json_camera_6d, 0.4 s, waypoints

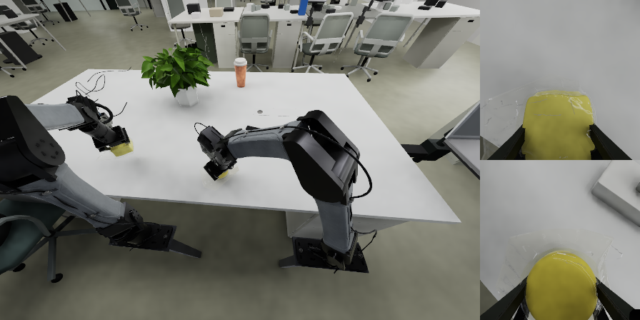R -91 38 639, -25 32 91, 70 -59 40, 71. L -535 -70 665, -19 25 95, 87 -41 28, 66. Camera 577, -3 -60 -80
{"right": {"position": [-0.091, 0.038, 0.639], "rotation": [-0.664, -0.744, 0.076, 0.705, -0.588, 0.398], "gripper": 0.071}, "left": {"position": [-0.535, -0.070, 0.665], "rotation": [-0.455, -0.880, 0.135, 0.869, -0.406, 0.282], "gripper": 0.066}}

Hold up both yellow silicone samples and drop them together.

{"right": {"position": [-0.103, -0.034, 0.550], "rotation": [-0.637, -0.770, 0.008, 0.705, -0.579, 0.408], "gripper": 0.046}, "left": {"position": [-0.442, -0.105, 0.578], "rotation": [-0.271, -0.955, 0.120, 0.955, -0.251, 0.159], "gripper": 0.039}}
